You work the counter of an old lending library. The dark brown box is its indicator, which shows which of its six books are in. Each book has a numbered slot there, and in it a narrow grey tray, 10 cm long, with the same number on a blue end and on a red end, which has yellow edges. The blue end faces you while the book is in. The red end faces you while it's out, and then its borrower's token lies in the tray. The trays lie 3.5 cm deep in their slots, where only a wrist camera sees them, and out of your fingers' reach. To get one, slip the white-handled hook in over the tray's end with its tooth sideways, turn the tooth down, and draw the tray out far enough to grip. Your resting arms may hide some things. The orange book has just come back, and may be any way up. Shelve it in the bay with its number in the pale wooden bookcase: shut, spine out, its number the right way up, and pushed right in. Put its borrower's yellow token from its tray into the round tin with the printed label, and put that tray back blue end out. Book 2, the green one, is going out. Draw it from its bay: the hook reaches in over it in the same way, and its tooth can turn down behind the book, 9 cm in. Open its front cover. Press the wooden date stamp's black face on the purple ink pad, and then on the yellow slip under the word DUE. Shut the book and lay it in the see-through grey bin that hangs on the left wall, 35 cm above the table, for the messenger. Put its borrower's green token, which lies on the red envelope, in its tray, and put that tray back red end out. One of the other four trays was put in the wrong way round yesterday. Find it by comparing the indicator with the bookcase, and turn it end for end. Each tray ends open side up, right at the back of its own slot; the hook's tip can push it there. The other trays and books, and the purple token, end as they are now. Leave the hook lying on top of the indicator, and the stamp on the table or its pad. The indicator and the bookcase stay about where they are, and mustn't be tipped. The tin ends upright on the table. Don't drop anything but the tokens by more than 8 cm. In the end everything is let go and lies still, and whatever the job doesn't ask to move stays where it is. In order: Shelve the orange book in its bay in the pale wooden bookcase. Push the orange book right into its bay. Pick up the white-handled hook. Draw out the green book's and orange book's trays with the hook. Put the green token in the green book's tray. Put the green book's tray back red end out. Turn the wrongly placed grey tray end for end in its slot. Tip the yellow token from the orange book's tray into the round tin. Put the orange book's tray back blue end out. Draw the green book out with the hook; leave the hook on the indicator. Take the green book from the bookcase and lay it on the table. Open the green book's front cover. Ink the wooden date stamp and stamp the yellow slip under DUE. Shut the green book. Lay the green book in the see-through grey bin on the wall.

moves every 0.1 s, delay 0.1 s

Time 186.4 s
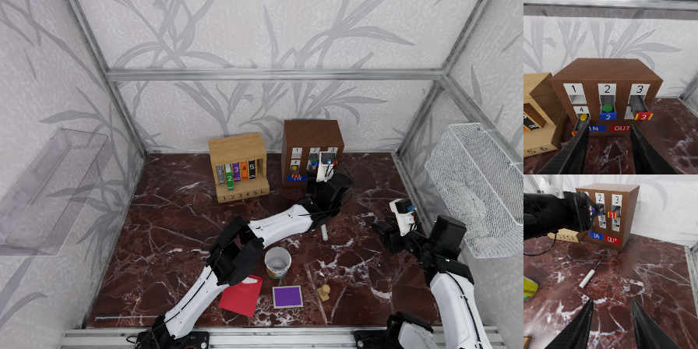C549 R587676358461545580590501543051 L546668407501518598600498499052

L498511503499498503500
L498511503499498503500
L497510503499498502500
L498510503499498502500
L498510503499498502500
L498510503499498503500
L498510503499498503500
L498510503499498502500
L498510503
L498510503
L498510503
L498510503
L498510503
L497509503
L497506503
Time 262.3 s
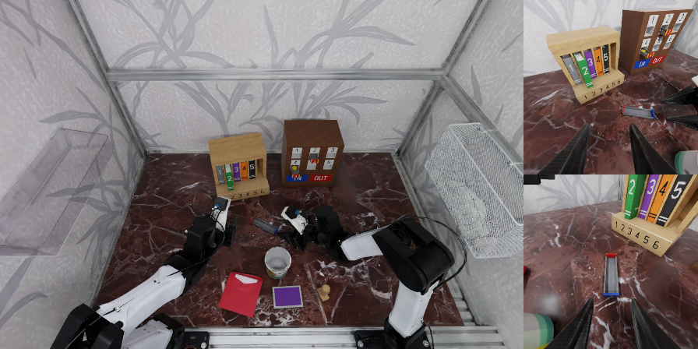C549 R515706370422546543549500587051 L473680367531538587594501466052

L500490503503499497500
L501494502
L501496501
L500496501
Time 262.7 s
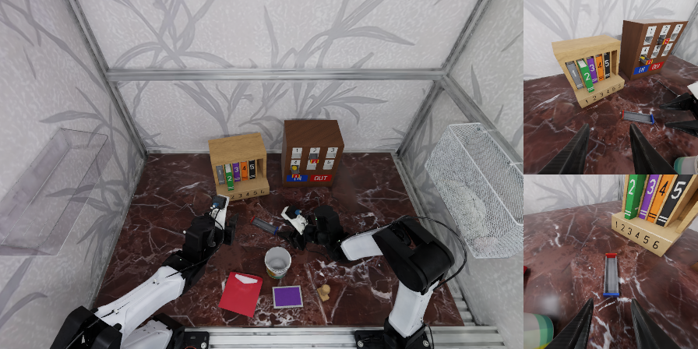C549 R515706370422546543549500587051 L473678368531536588594500466052

R498503501 L500496501
R496505502 L500496501
R491511504 L501496501
R489513505 L501497501
R490511505501500501500 L500497501
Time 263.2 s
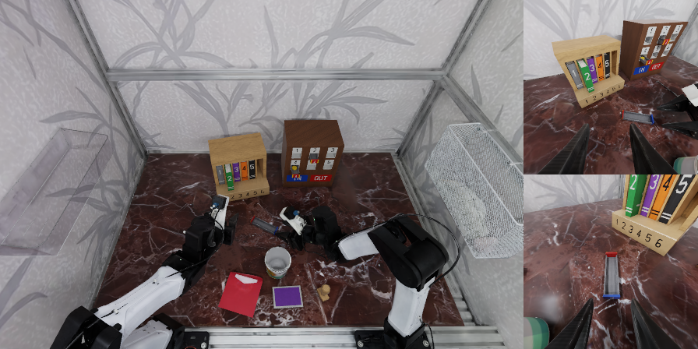C549 R513710371422547543548501588051 L473678368531536588594500467052

R492508505 L500497501
R493505506 L501497501
R493504506 L501497501
R493504505 L501497501
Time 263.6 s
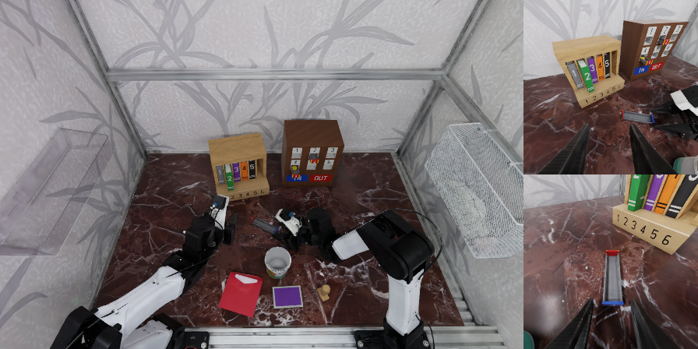C549 R510713372422546543548501588051 L473678368531536588594500467052

R494504503 L501497501
R495504503501500501500 L500497501
R495505503 L500497501
R496504502 L501497501
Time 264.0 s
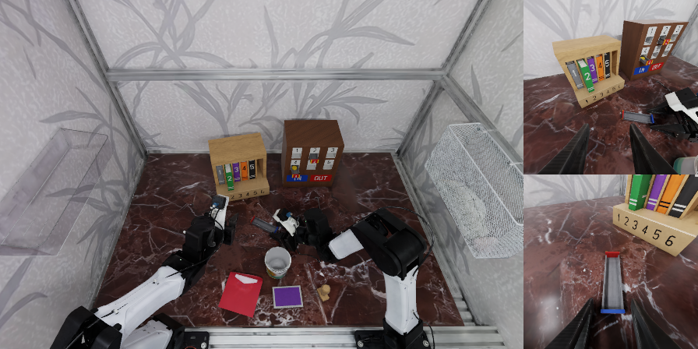C549 R508715373422545543548500588051 L473678368531536588594500467052

R498502501 L501497501
L501497501
L501497501
L501497501
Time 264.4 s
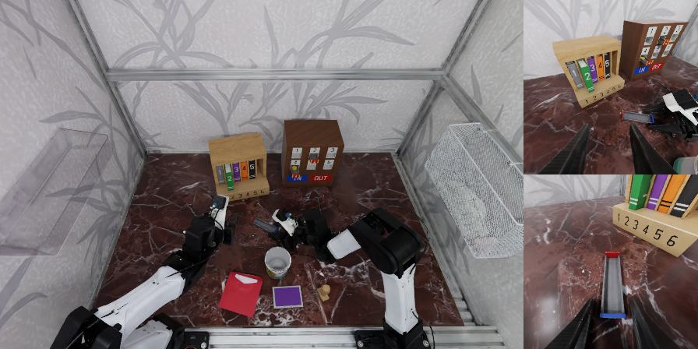C549 R508715373422545543548500588051 L473678368531536588594500467052

L501497501
L501497501
L501497501
L501497501
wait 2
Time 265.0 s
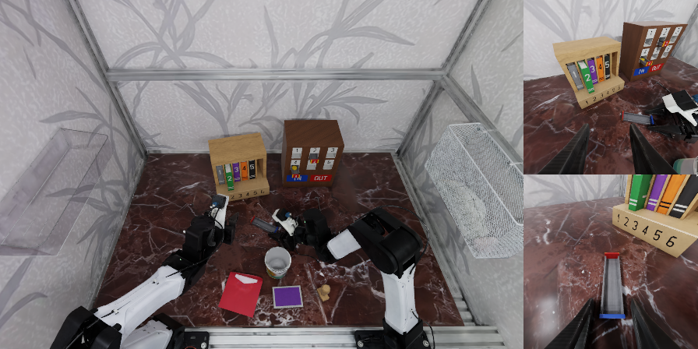C549 R508715373422545543548500588051 L473677368531535588594500467052

hold
hold
R500501500499500500460
R500501500500500500460
R500501500500500500467
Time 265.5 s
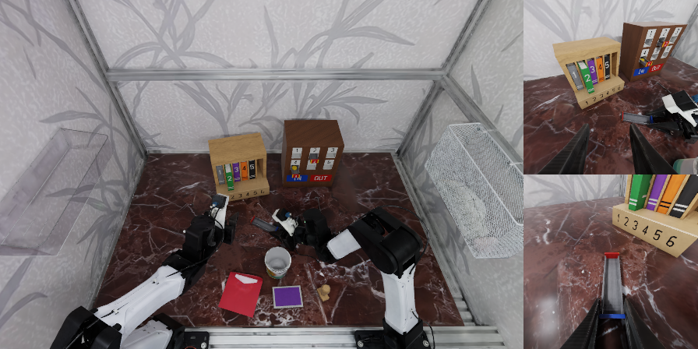C549 R508715373422545543548500588030 L473677368531535588594500467052

R500501500500500500473
R500501499499500500473
R500501499499500500473
R500496499
R500491499
R502480500
R504469500500501500490
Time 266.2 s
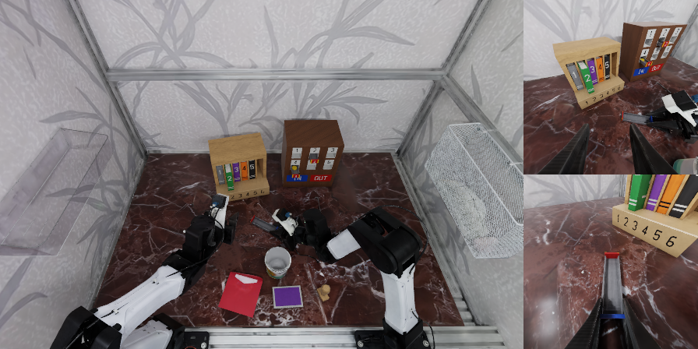C549 R508715373422545543549500587028 L474677368531535588594500467052

R514459503501506501490
R524455507503511502490
R524468505502510502490
R532478506500513501490
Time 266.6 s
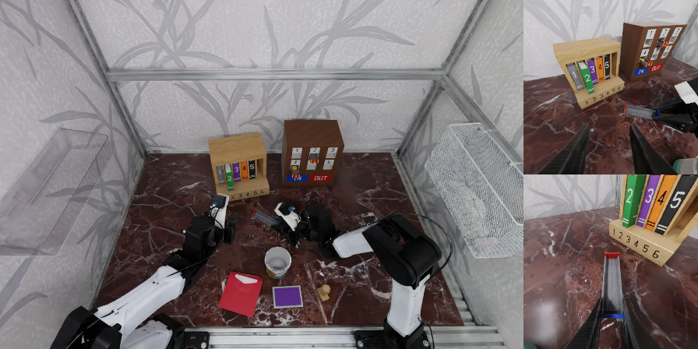C549 R510704374423542548552499585028 L474677368531535588594500467052

R538483508500516501490
R541480507501517502490
R542473510503519503490
R542470512504519503490
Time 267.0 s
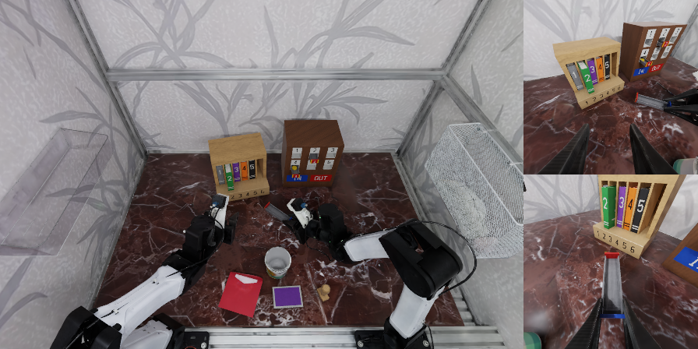C549 R520700376430541559564499577028 L474677368531535588594500467052

R540471511504518503490
R542472511504519503490
R544474510503520503490
R543476508503519503490
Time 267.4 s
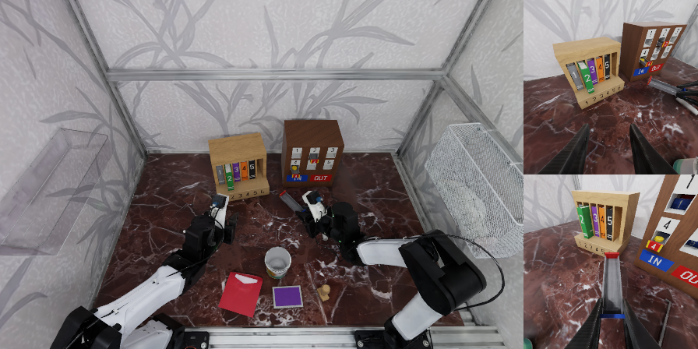C549 R532692380440536572577499564028 L474677368531535588594500467052

R544476508503519503490
R544476508503519503490
R543477507502519503490
R544477508502519503490
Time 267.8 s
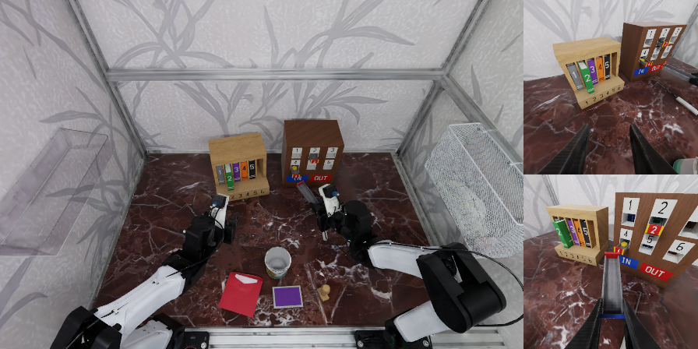C549 R545683384456531584588499547028 L474677368531535588594500467052

R545477508502519503490
R540481507502517502490
R535483512502515502490
R529484517502512502490
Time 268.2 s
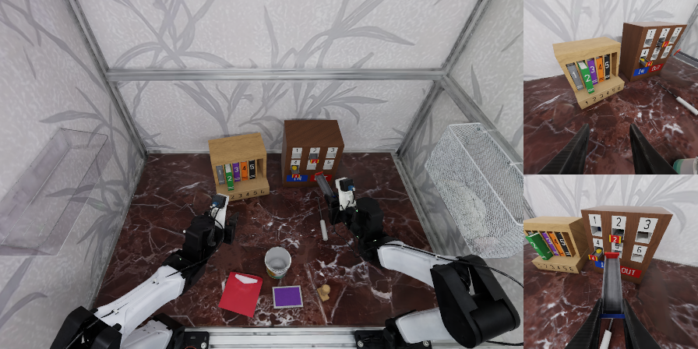C549 R556679386470528591595501532028 L474677368531535588594500467052

R522485516502509501490
R515486519502506501490
R509492518501503500490
R508495519
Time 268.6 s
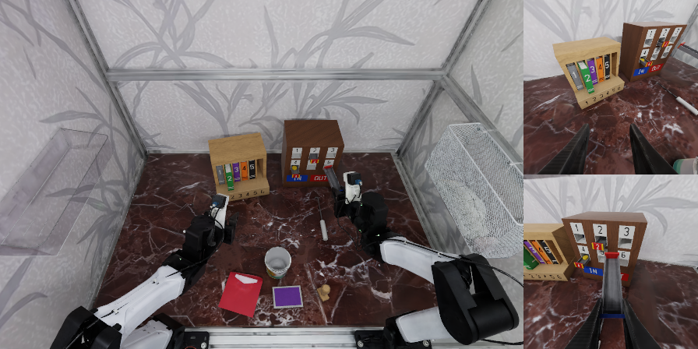C549 R561676391475527593597501525028 L474677368531535588594500467052

R507495516
R505492513
R503491511
R503491511
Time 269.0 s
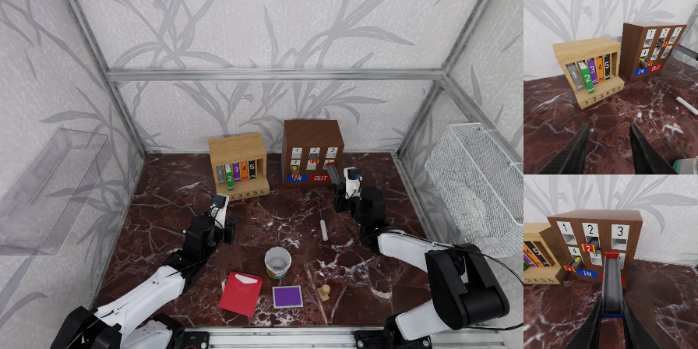C549 R563677396478528593597501523028 L474677368531535588594500467052

R503492511
R503492510
R502491508
R502490507
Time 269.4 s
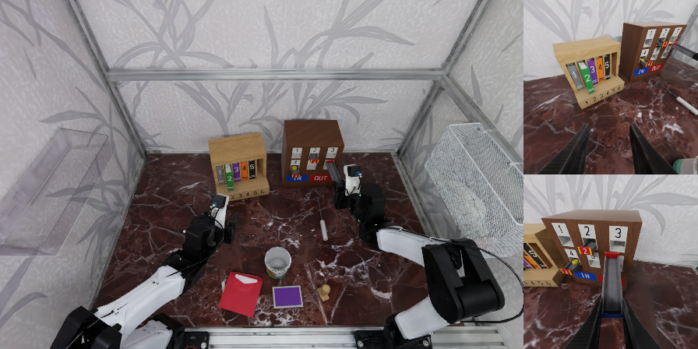C549 R563677399478528593597502523028 L474677368531535588594500467052

R502491505
R503491504
R502492503
R502492503
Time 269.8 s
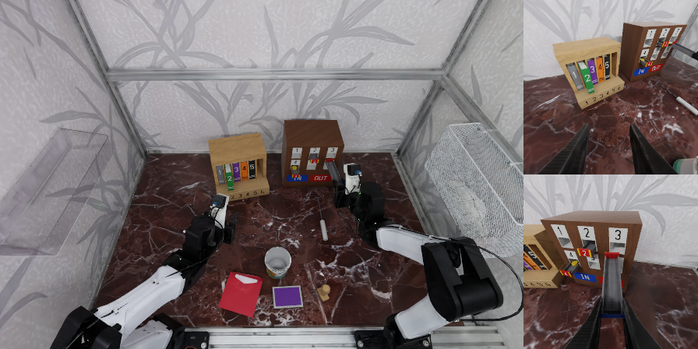C549 R563677399477528593597502523028 L474677368531535588594500467052

R502492503
R502492503
R502491503
R502493502
R501494501
R501495501
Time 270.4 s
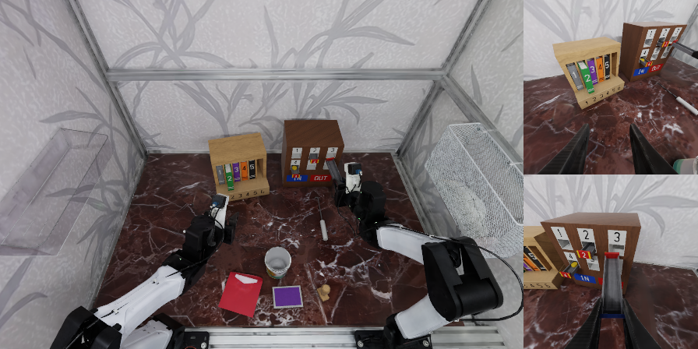C549 R564676400477527594597502523028 L474677368531535588594500467052

R501495501
R501495501
R501495501
R501495501
R501495501
R501496500
R501497500
R501497500
R501497500
R500497499
R500497499
R500497499
R500497499
R500497499
R500497499
R500496501
R500496502
R499495503
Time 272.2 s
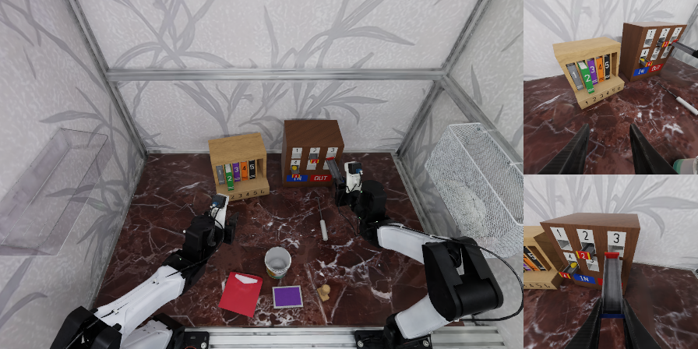C549 R564676400477527594597501523028 L474677368531535588594500467052

R499495504
R499497503
R500499502
hold
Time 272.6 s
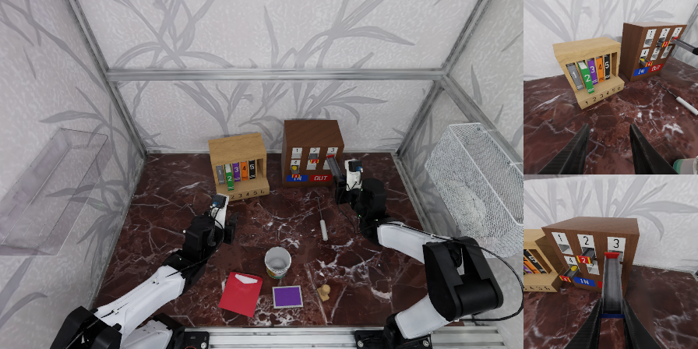C549 R564674401477526594597501523028 L474677368531535588594500467052

R500502501
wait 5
R500502500
R500502500
R500503500
R500503500
R500503500
R500503500
R500503500
R500502500
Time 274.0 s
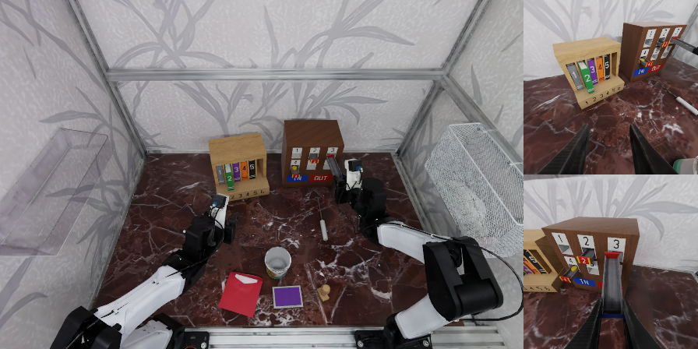C549 R564674401477526594597501523028 L474677368531535588594500467052

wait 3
R500500501
R501500502
R501499504
R501499505
R501498504
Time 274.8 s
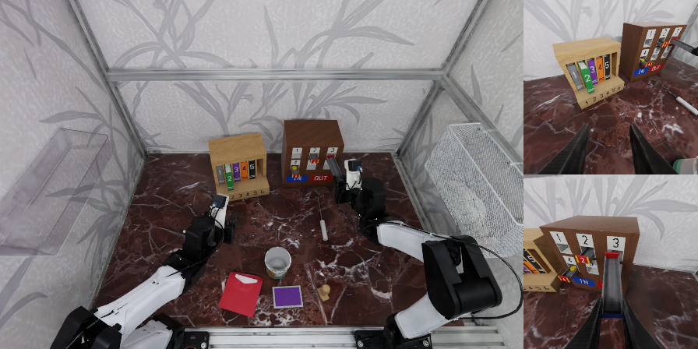C549 R564674402477526594597501523028 L474677368531535588594500467052

hold
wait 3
R500503500
R500506500
R500508499
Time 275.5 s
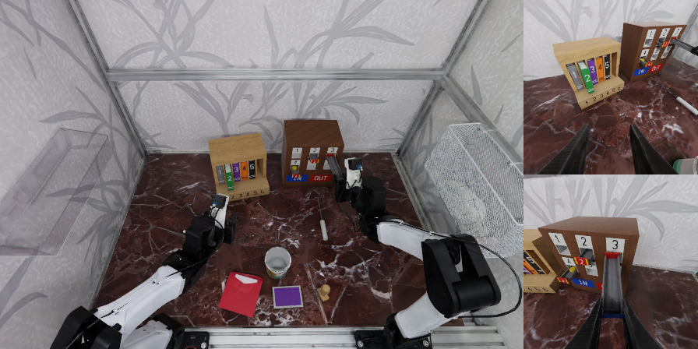C549 R564675403477527594597501523028 L474677368531535588594500467052

R500508499
R500507498
R500510498
R500512497
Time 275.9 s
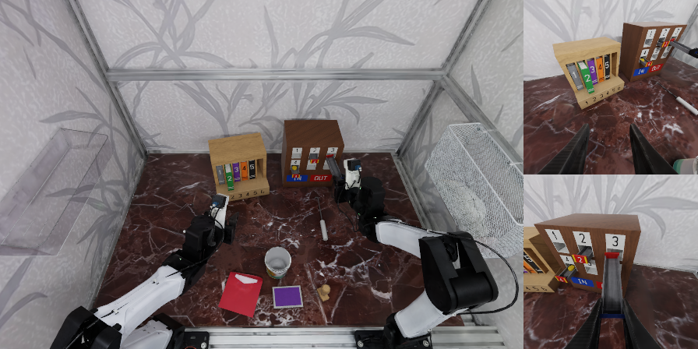C549 R564676403477527594597501523028 L474677368531535588594500467052

R500515497
R500516496
R500518496
R500500500500500500490
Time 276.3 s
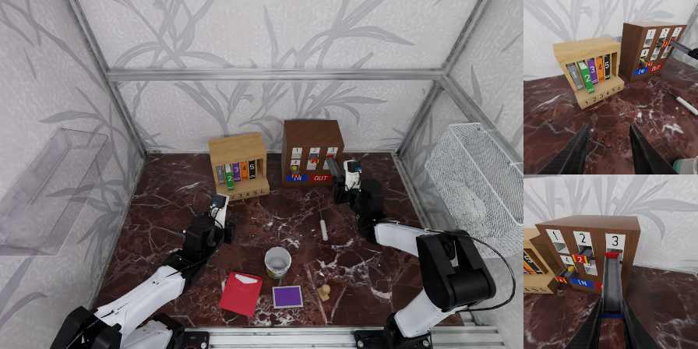C549 R564677403477524594597501523028 L474677368531535588594500467052

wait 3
R500499498
R500498497
R500496494498500500490
R499495492497500500490
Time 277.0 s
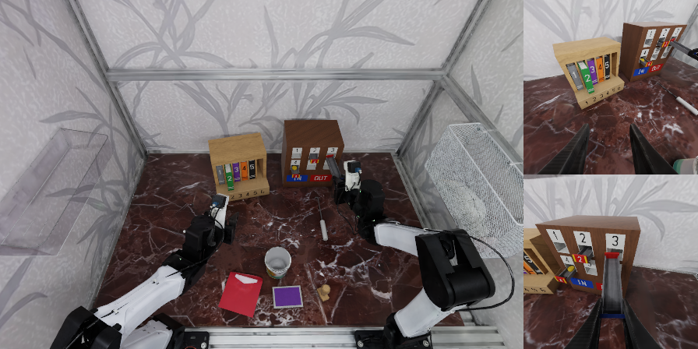C549 R564677403477524594597501524028 L474677368531535588594500467052

R499494491497500500490
R499494491
R500495494
R500495495
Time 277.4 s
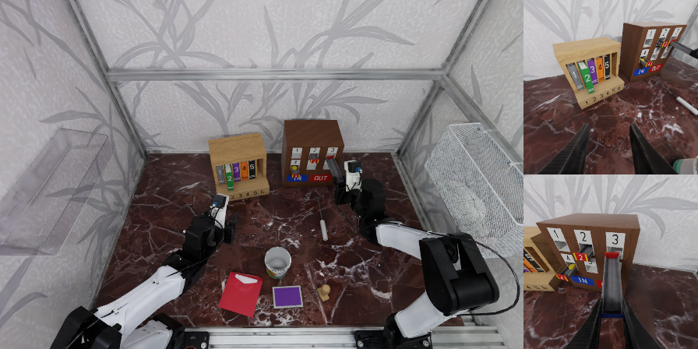C549 R564676402477527594597501524028 L474677368531535588594500467052

R500494496
R499492496
R499492497
R499491497
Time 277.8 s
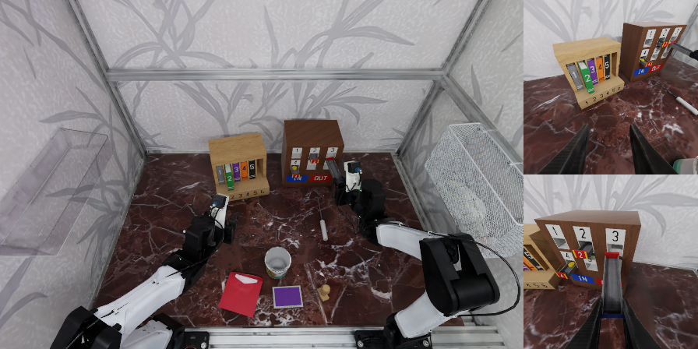C549 R564677402477528593597501524028 L474677368531535588594500467052

R500491497
R500491497
R500491497
R499491497
R499491497
R500492497
R501493498
R501494498
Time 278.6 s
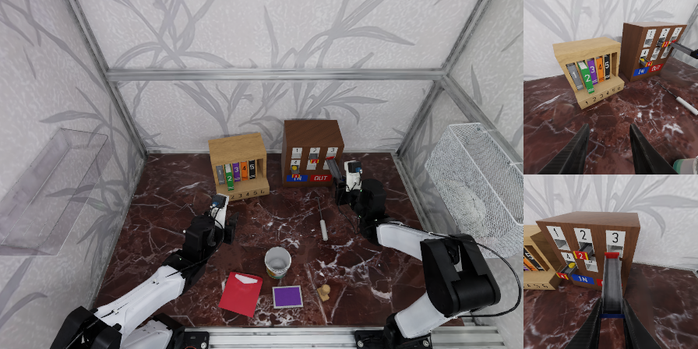C549 R564677401477528593597501524028 L474677368531535588594500467052

R500494497
R500494497
R500494497
R500494498
R500494498
R500494498
R500494498
R500494498
R500495498
R500497498
hold
R500502499
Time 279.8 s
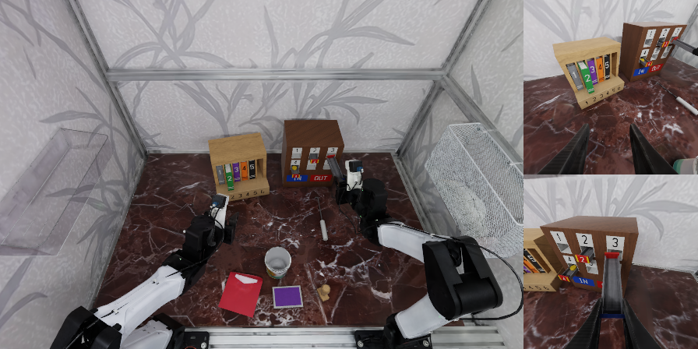C549 R564674401477526594597501524028 L474677368531535588594500467052

R500503499
R500503499
R500503500
R500502501
R501502503
R502502504
R501502504
R500502504
R500502504
R500502504
R500502504
R500502504
R500502504
R500502504
R500502504
R500503503
R500505502
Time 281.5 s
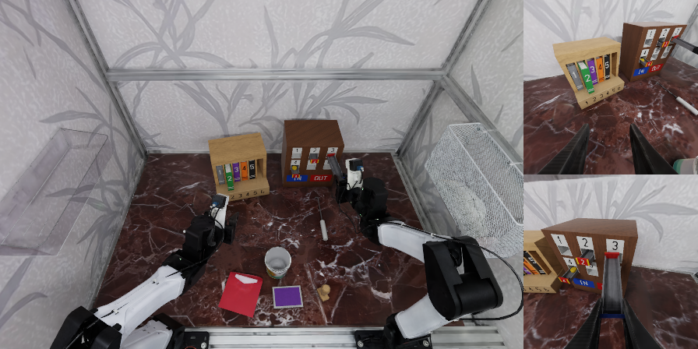C549 R564673402477525594597501524028 L474677368531535588594500467052

R500506501
R500505501
R500504501
R500504501
R500504501
R500504501
R500504501
R500503501
R500503501
R500503500
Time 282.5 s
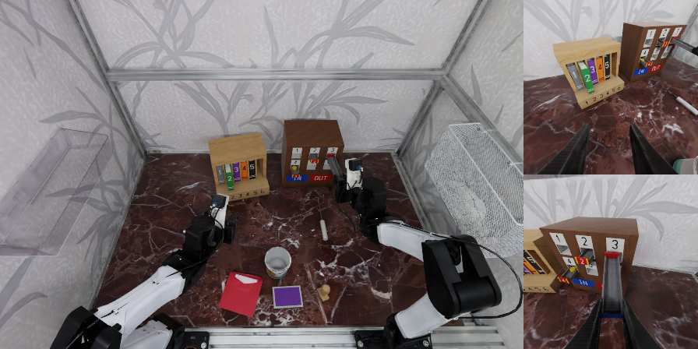C549 R564674402477526594597501524028 L474677368531535588594500467052

R500502500
R500502500
R500502500
R500502500
R500502500
R500502500
R500505500
R500508500
R500508500
R500508500
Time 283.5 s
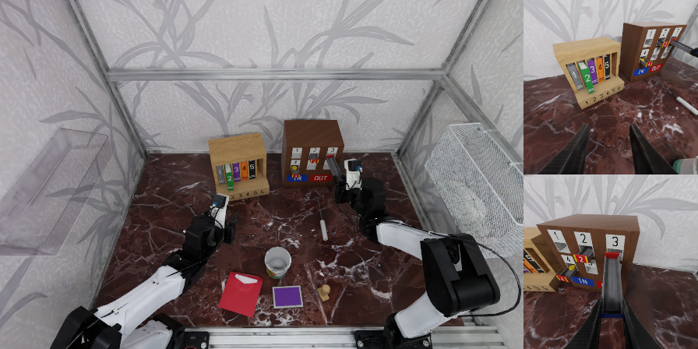C549 R564676402477527593597501524028 L474677368531535588594500467052

R500508499
R500511498
R501514497
R501516496
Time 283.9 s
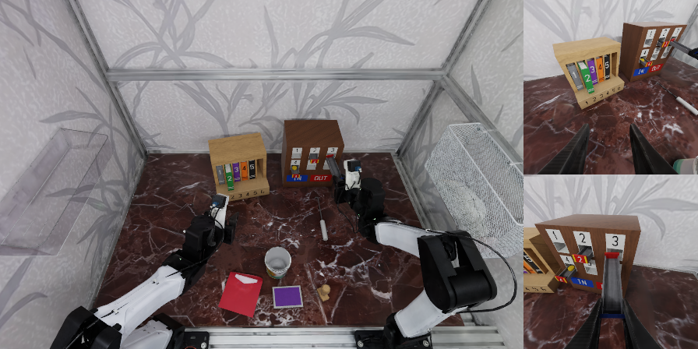C549 R564676403477525594597501524028 L474677368531535588594500467052

R501516496
R501517496
R501519496497500500490
R501519496496500500490
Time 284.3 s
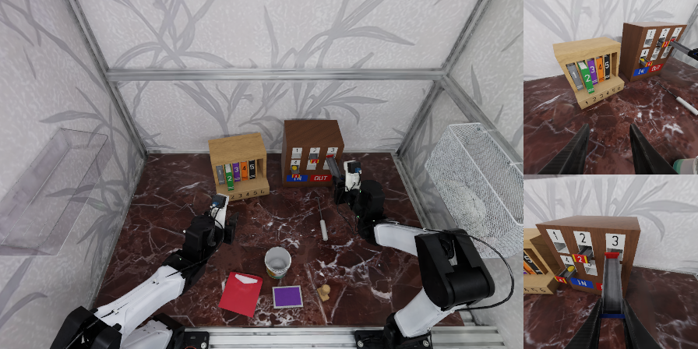C549 R564677403477523595597501524028 L474677368531535588594500467052

R500500500500500500490
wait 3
R503501501
R506502501500501500490
R508502501500502500490
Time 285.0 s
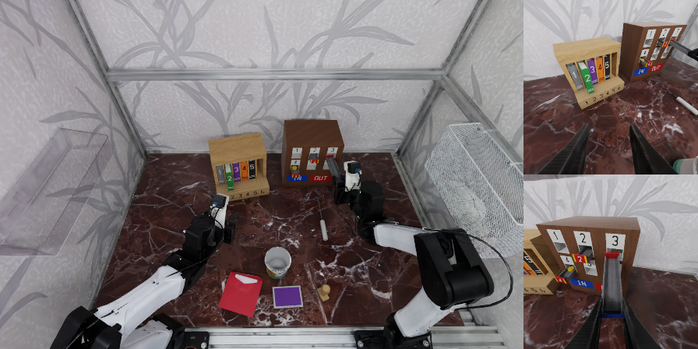C549 R564677403476522595597501524028 L474677368531535588594500467052

R509503502
R510503502499503500490
R511504502499503500490
R512504502499504500490
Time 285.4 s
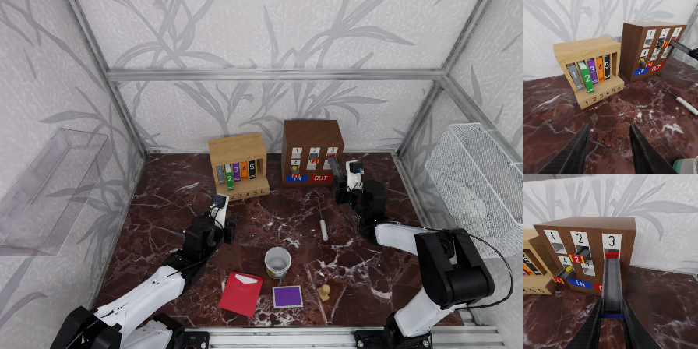C549 R565677404476522595597501524028 L474677368531535588594500467052

R513504502499504499490
R514505502499505499490
R514504502499505499490
R514504502499505499490
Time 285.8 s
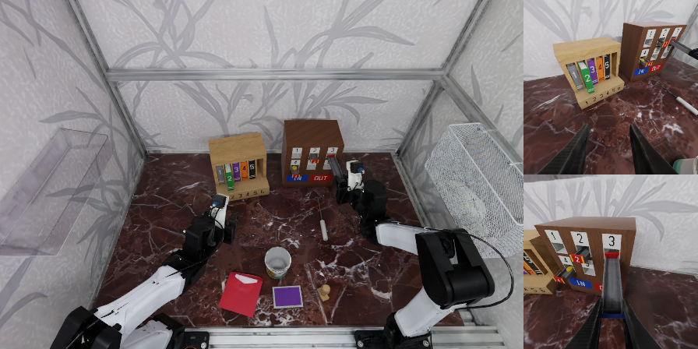C549 R565677404476522594597502525028 L474677368531535588594500467052

R512504503498507499490
R511503503496508499490
R509503502494510499490
R507503501493513499490
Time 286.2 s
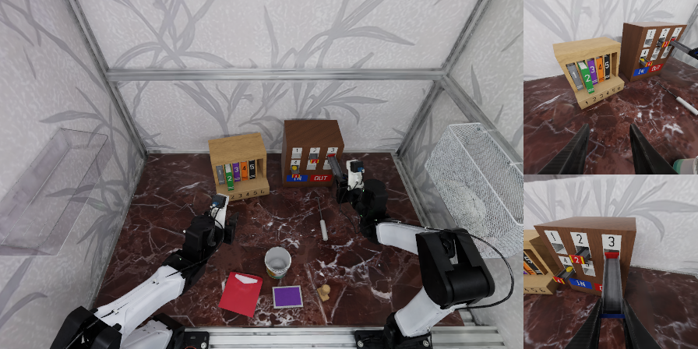C549 R565676405476524594597502524028 L474677368531535588594500467052

R506504499493513499490
R506504498493513499490
R505505497494513499490
R504505497494513499490
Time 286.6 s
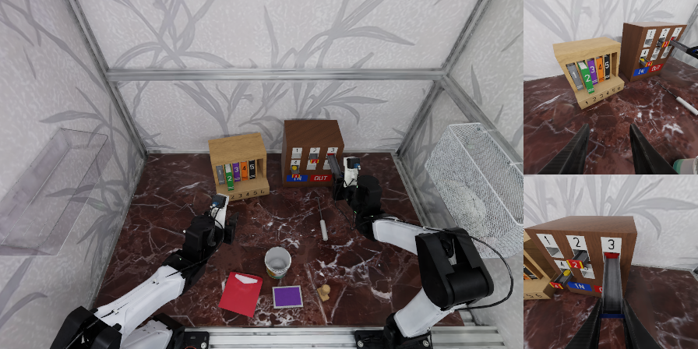C549 R564675406483527595599503517028 L474677368531535588594500467052

R506505497494512499490
R506504497494511498490
R505504498494509498490
R503503498494509498490
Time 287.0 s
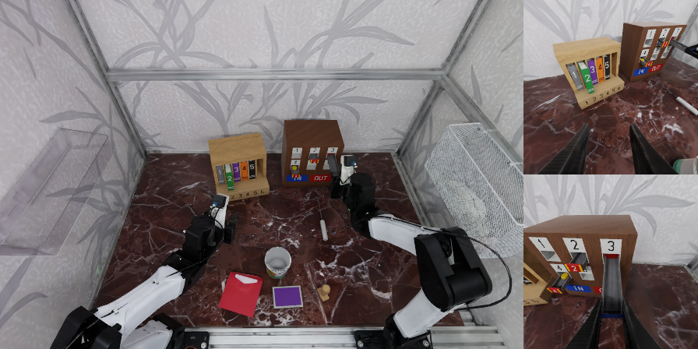C549 R562675406489529595599503511028 L474677368531535588594500467052

R504503498495508499490
R503503499495507499490
R502502500496506499490
R500501501496506499490
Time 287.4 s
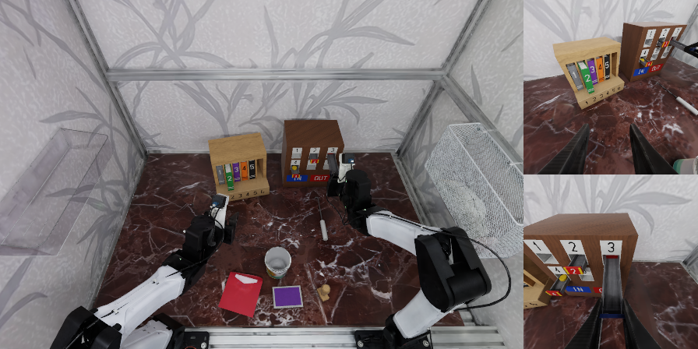C549 R562674407493533594600502506028 L474677368531535588594500467052

R501502500497505499490
R501502503497504499490
R500502505497504499490
R500502507496504499490
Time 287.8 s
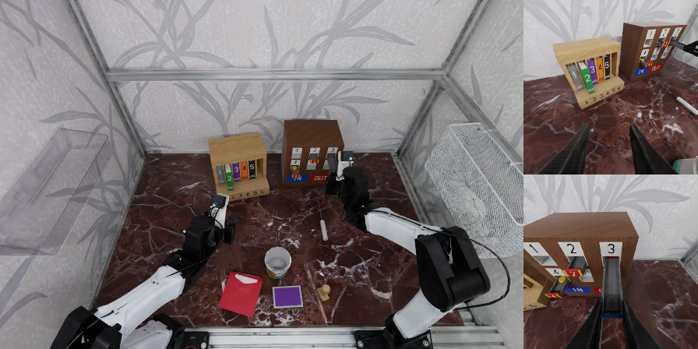C549 R561674408496536593600502503028 L474677368531535588594500467052

R500502507496504499490
R500503505497503499490
R500503505497502499490
R500503505497502499490
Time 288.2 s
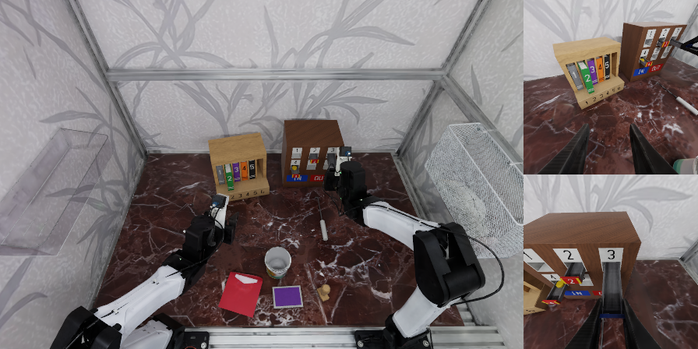C549 R561673410498538592600502501028 L474677368531535588594500467052

R500503507497502499490
R501503507497502499490
R502503508497502499490
R502503507
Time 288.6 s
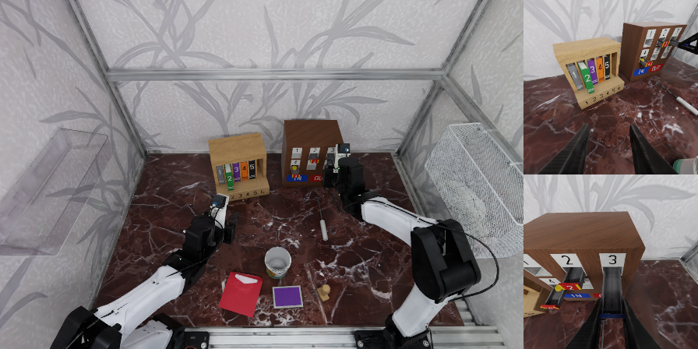C549 R560673413499541591600502501028 L474677368531535588594500467052

R501503507497500500490
R500503507
R500502508
R500502508498500500490
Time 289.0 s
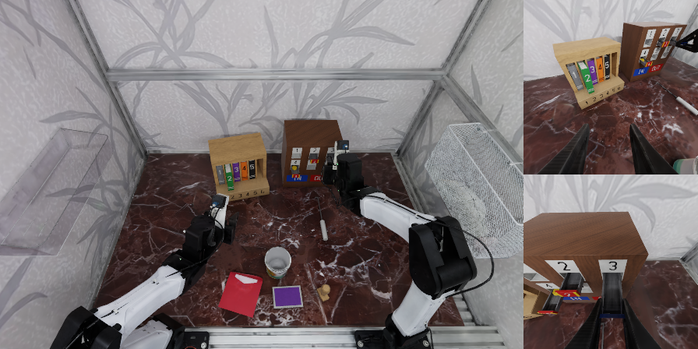C549 R560672415499542591600502500028 L474677368531535588594500467052

R500502508497500500490
R501502508
R501502508497499500490
R501503508
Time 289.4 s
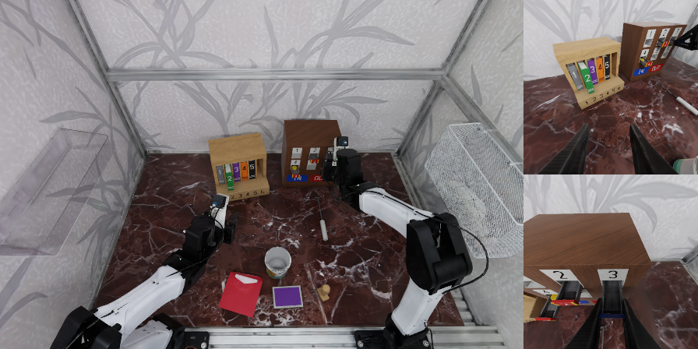C549 R560672418499544590600502500028 L474677368531535588594500467052

R500503508
R500502507498499499490
R500502506
R501502505
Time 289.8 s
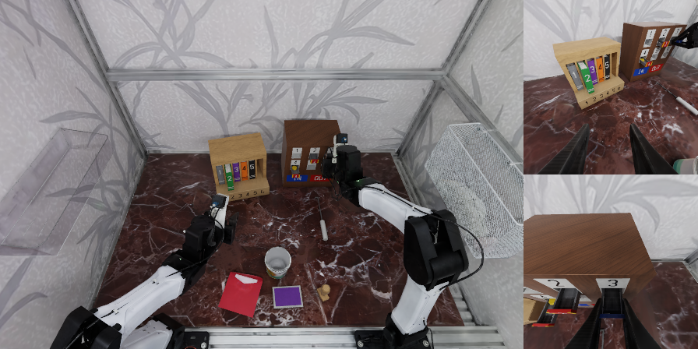C549 R560672420498545589600502501028 L474677368531535588594500467052

R501502503
R501503501
R500503501
R500502501
